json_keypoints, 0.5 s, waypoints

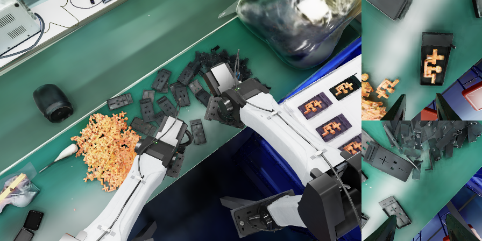R 317 -193 88, 13 -10 -99, -56 -83 1, 67. L 235 22 51, 1 -1 -100, -57 -82 0, 41. Camera 152 -2 779, 27 -8 -96, -31 -95 0
{"right": {"points": [301.3, -181.6, 206.7, 341.8, -156.8, 88.1, 293.2, -229.6, 88.6]}, "left": {"points": [233.7, 23.6, 171.2, 217.4, -2.4, 51.3, 252.0, 47.4, 51.1]}}

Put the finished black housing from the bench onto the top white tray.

{"right": {"points": [288.6, -145.4, 200.1, 329.0, -120.0, 81.5, 281.1, -193.8, 82.0]}, "left": {"points": [206.1, 149.6, 226.9, 206.4, 99.3, 108.3, 237.8, 187.8, 107.9]}}
